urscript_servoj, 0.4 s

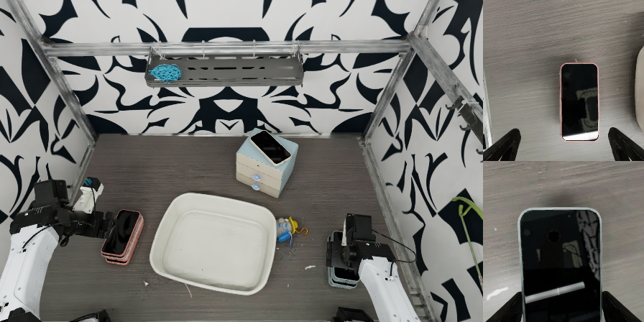R joints -7 58 32 -44 7 2, 207 -352 69, 31 -17 -93, -21 -97 11, 74. L joints 16 69 56 -50 11 25, 284 359 159, 47 -6 -88, -17 -99 -3, 90. Camera -95 -42 910, 62 -1 -78, -1 -100 0
servoj([-0.1289, 1.0186, 0.5573, -0.7593, 0.1280, 0.0435]) # right
rq_move(46) # right
servoj([0.2825, 1.2090, 0.9841, -0.8800, 0.1941, 0.4316]) # left
rq_move(1) # left

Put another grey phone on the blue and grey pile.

servoj([-0.1313, 1.0119, 0.5625, -0.7455, 0.1130, 0.0372]) # right
rq_move(160) # right
